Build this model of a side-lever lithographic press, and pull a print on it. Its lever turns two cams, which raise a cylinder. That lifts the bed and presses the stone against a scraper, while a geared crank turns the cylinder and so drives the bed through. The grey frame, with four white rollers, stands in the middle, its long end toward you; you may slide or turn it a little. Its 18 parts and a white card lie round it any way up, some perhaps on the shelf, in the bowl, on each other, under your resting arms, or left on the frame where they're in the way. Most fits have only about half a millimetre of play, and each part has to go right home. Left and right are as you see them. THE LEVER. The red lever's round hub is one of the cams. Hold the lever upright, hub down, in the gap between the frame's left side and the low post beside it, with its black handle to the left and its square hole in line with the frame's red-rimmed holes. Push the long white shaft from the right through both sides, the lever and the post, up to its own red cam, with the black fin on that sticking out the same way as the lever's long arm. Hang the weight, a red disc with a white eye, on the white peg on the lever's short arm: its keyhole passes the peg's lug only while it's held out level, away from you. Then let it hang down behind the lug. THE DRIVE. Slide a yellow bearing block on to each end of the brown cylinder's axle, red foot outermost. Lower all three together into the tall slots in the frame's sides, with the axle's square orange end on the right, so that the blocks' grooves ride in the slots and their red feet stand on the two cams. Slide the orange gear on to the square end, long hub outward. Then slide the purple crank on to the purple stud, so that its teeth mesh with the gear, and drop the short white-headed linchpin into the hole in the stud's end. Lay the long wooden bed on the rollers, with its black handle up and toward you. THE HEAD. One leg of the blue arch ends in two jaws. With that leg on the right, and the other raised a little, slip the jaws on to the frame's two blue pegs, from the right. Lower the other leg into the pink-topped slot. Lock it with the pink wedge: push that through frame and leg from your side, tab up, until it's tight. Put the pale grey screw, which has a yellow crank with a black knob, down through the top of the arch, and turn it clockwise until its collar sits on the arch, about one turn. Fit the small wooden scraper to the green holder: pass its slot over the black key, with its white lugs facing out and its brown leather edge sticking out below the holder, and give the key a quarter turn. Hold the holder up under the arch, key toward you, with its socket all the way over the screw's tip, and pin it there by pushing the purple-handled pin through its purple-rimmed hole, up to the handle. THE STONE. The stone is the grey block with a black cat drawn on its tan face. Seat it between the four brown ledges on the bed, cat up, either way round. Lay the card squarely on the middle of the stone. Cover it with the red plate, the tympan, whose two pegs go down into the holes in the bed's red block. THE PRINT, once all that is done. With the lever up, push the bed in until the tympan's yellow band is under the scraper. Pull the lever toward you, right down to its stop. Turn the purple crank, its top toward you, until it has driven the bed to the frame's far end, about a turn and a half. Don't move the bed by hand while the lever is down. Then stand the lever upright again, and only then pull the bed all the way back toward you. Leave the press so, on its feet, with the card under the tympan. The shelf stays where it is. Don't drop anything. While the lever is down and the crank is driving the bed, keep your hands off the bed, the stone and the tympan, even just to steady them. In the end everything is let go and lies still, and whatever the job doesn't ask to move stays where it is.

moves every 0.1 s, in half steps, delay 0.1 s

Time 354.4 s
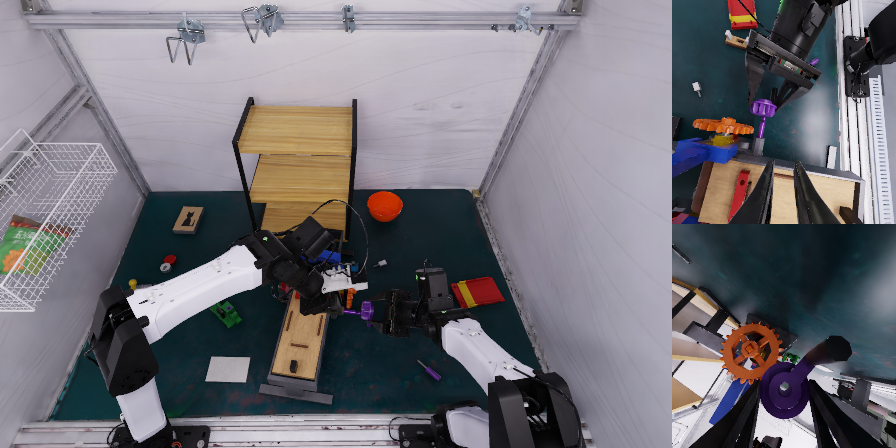C549 R516697357429559539488544411051 L498674348554584495501493400021

R502530491479508491490
R500530490479506491490
R500530490481506490490
R500528490481506490490
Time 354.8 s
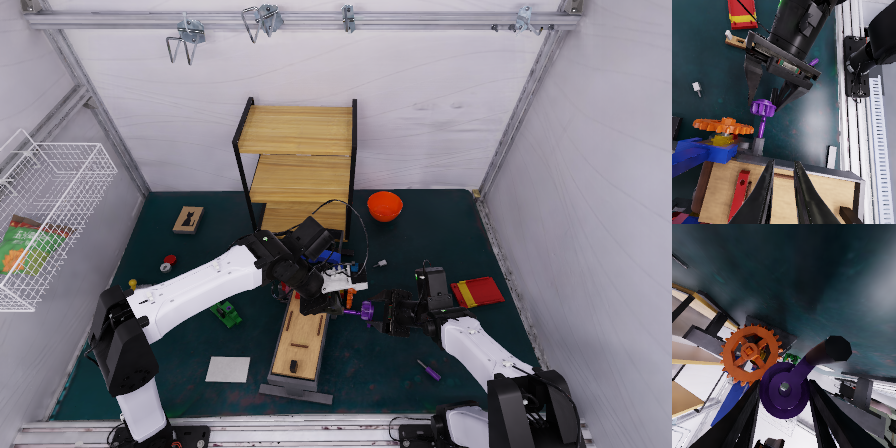C549 R516698357430560539486543411051 L498674348554584495501493400021

R500526490483504490490
R500526490484504492490
R500526490484504492490
R500526490484504492490
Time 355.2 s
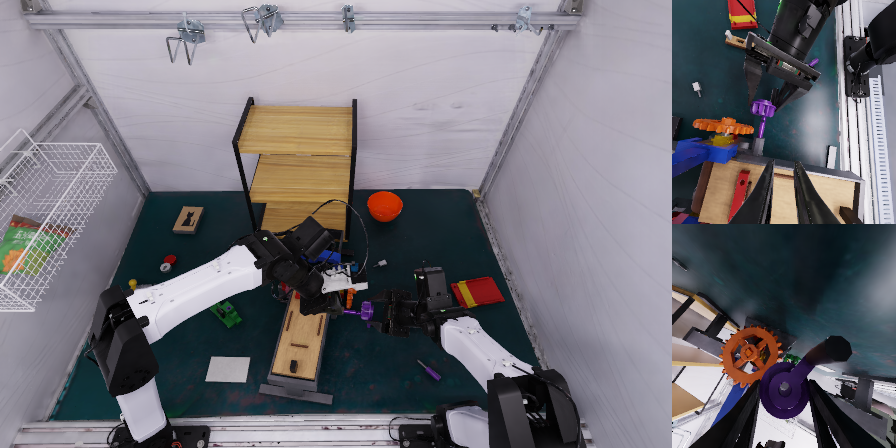C549 R516698357430560539486542410051 L498674348554584495501493400021

R500526490484502492490
R500526490484502492490
R500526490484502492490
R500526490484502492490
R500526490484504492490
R500526490484502492490
R500526490484502492490
R505526488483502488490
R511526487480502486490
R510526489481502488490
R510524491483502488490
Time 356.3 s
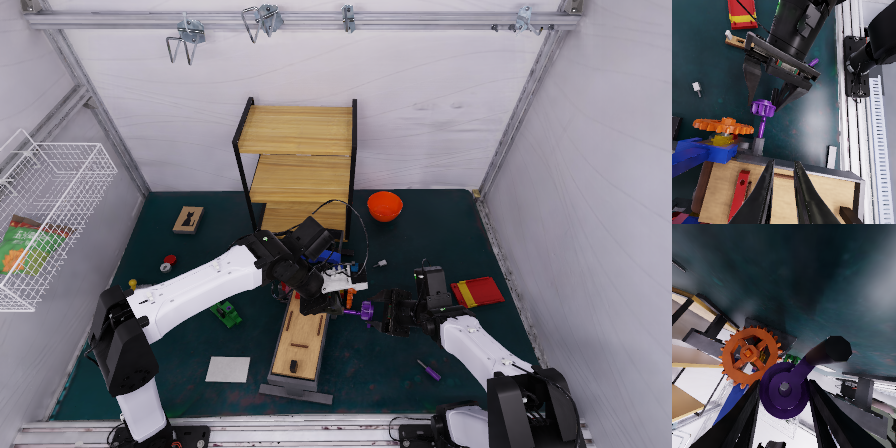C549 R516698357431561538486541410051 L498674348554584495501493400021

R510524489485504489490
R510524489485504489490
R510524489485504489490
R510524489485504489490
R510524489485504489490
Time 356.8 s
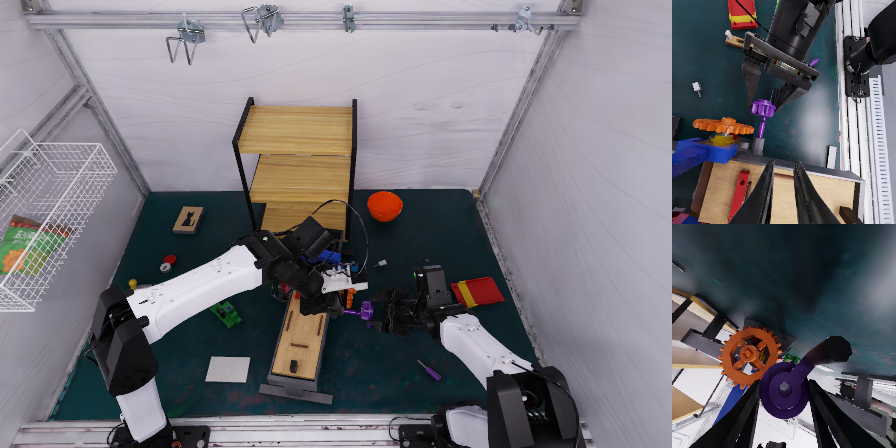C549 R516698357431561538487540409051 L498674348554584495501493400021

R510524489485504489490
R510524489487504491490
R510524489490504492490
R510520491490504494490
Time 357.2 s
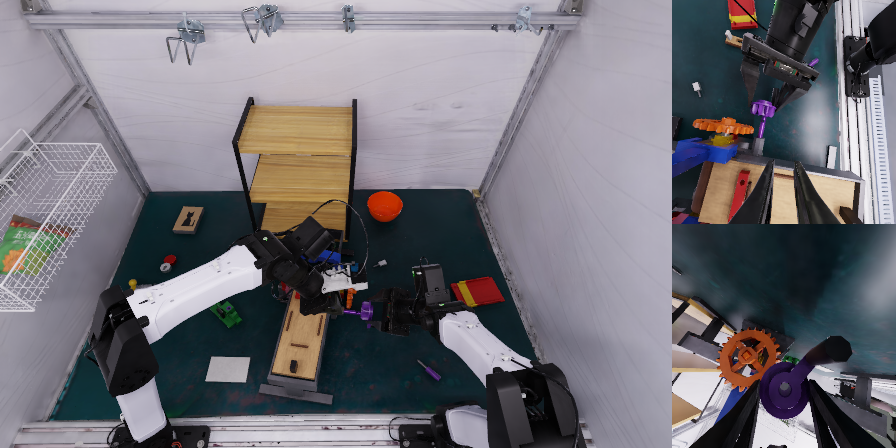C549 R515699356432564535488537408051 L498674348554584495501493400021

R509514496495504495490
R510510498497504495490
R511506502499504496490
R511504504
